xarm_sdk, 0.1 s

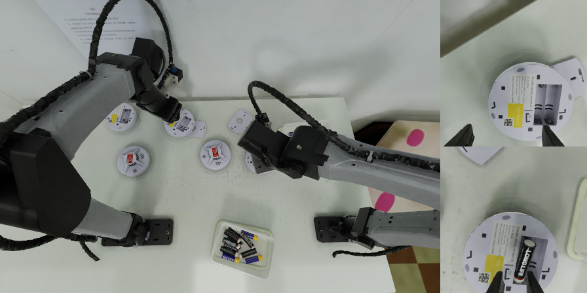R 207 -63 71, 32 0 -95, 23 -97 8, 21. L 346 228 86, 17 -10 -98, -48 -88 1, 63. Camera 43 73 624, 33 -1 -94, -2 -100 0
right.set_servo_cartesian([207.0, -63.5, 70.8, 175.4, -17.9, 14.6])
right.set_gripper_position(195)
left.set_servo_cartesian([346.1, 228.4, 85.5, 179.6, -11.3, -28.6])
left.set_gripper_position(573)

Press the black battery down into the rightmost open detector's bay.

right.set_servo_cartesian([208.0, -58.1, 66.1, 172.0, -11.6, 25.3])
right.set_gripper_position(318)
left.set_servo_cartesian([346.1, 228.5, 85.5, 179.7, -11.2, -28.5])
left.set_gripper_position(565)
